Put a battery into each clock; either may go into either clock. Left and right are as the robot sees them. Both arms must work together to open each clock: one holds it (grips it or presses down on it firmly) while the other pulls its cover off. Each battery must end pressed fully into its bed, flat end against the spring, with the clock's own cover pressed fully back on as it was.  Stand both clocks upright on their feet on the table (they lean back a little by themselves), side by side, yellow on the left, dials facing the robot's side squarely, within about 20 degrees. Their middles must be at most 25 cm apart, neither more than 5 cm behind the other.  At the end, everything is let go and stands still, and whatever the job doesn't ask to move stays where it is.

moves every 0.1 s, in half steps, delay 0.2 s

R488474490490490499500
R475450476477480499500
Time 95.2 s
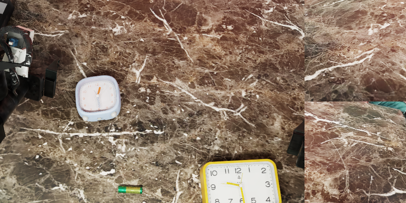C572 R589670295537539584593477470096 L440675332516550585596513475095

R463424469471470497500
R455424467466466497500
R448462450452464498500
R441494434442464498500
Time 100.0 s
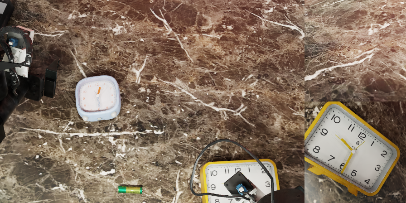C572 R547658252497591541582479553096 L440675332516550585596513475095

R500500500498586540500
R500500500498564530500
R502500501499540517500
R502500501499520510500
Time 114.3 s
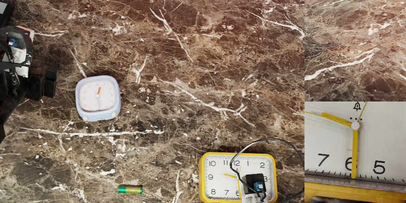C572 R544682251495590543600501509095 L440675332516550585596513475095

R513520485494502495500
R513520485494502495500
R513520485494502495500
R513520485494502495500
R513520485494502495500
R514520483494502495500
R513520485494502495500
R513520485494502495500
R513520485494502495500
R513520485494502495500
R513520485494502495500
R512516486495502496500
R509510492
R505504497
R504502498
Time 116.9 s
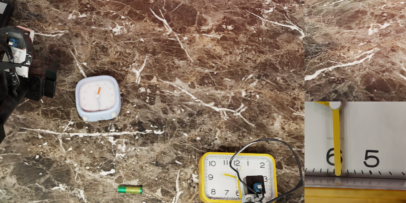C572 R545687250502593537600497501095 L440675332516550585596513475095

R487484518507504504500
R487484518507502504500
R487484518507502504500
R489484517506500502500
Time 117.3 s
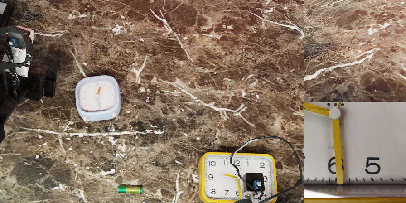C572 R545687250503593538600497499095 L440675332516550585596513475095

R489484517506500502500
R489484517506500502500
R489484517506500502500
R489484517506500502500
R489484517506500502500
R490486515505500504500
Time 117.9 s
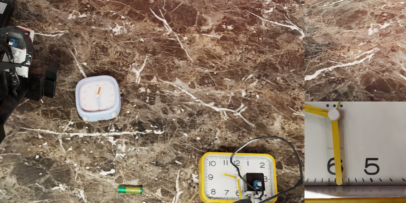C572 R545687251503592538600497498095 L440675332516550585596513475095

R492492509
R496498505
hold
hold
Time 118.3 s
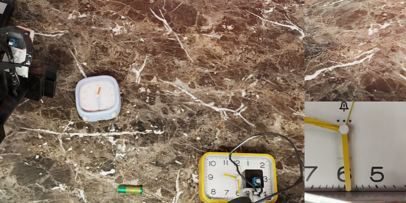C572 R544685253502592540600498498095 L440675332516550585596513475095

R497498503
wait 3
R498498509
R498498514
R499498517
R497500519
R496500517
R496500517
R495500512
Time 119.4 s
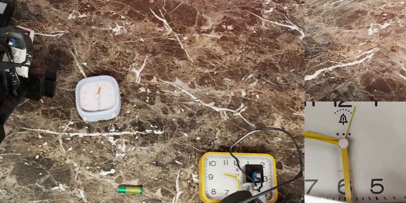C572 R544685255503592540600498497095 L440675332516550585596513475095

R495498509
R495498506
R493498505
R493498505
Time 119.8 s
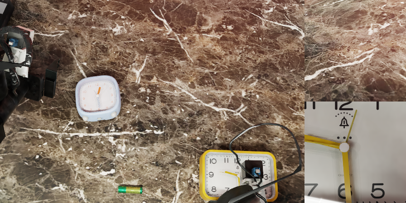C572 R544685256503592540600498497095 L440675332516550585596513475095

R495498503
R495498503
R495498503
R495498503
R495498503
R495498503
R496498502
hold
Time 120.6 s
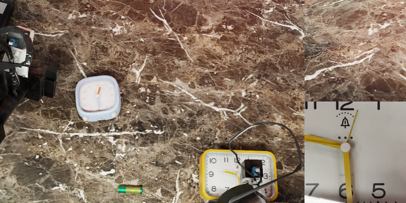C572 R544685256502592540600498498095 L440675332516550585596513475095

hold
hold
hold
R500500500500500500473
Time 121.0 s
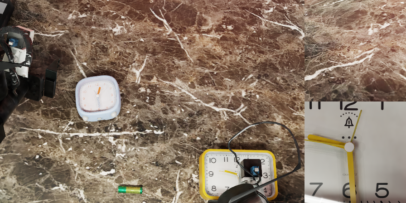C572 R544685256501592540600499499095 L440675332516550585596513475095

R500500500500500500473
R500500500500500500483
R500500500501500498483
R500500500501500498483
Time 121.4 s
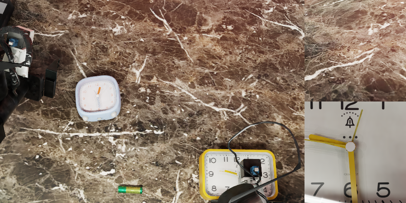C572 R543685256501592540600499499087 L440675332516550585596513474094

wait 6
R503474500497492497490 L508480496502514507493
R503450500493484496490 L516460493504528514493
R500438503488470495490 L527440489507540519495
R499438504483460496490 L533428492510548522500
R500454503477450496490 L533432492509550523500
R499466502474446496490 L534442487508552525500
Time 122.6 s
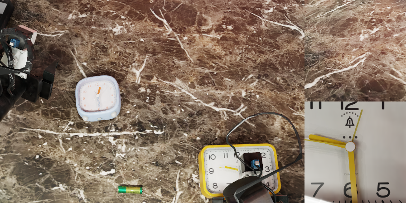C572 R543676259499592538600497508087 L443667331525547584590520462088

R496476507474442499490 L535446483508554525500
R492478512475440502490 L535446480508554525500
R489478519479438506490 L538442480511554525500
R488478524481438510490 L541440477513554522500
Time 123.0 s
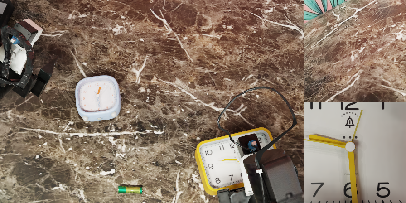C572 R545671263495596528595496530087 L447657329539546580576532444088

R485480524486436514490 L546442474516554521500
R486480525486438517490 L547446472516554521500
R484482525489438519490 L554450470517554520500
R482480527489438522490 L560452467519554518500
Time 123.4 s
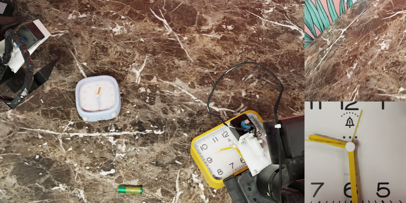C572 R546668270488597519585501553087 L452649327552545572557545431088

R481482526492438525490 L565460463520552517500
R479480524494438529490 L571464460524554515500
R478480523497440531490 L572470461525552514500
R475478523499442536490 L571472463528552513500
